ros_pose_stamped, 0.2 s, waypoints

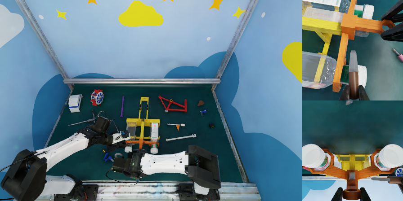R 177 -8 94, 70 -3 -71, 5 100 1, 23. L 218 85 79, 6 -66 -75, -99 -13 4, 12. Camera -99 -61 871, 63 -1 -78, -1 -100 0
right_pose: {position: {x: 0.1767, y: -0.0080, z: 0.0939}, orientation: {x: 0.024, y: 0.924, z: -0.006, w: 0.381}}
right_gripper: {position: 0.0230}
left_pose: {position: {x: 0.2176, y: 0.0851, z: 0.0795}, orientation: {x: 0.705, y: -0.613, z: 0.256, w: 0.248}}
left_gripper: {position: 0.0124}

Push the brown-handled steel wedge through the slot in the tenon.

right_pose: {position: {x: 0.1764, y: -0.0081, z: 0.0941}, orientation: {x: 0.024, y: 0.925, z: -0.007, w: 0.380}}
right_gripper: {position: 0.0116}
left_pose: {position: {x: 0.2175, y: 0.0773, z: 0.0756}, orientation: {x: 0.678, y: -0.634, z: 0.271, w: 0.255}}
left_gripper: {position: 0.0000}
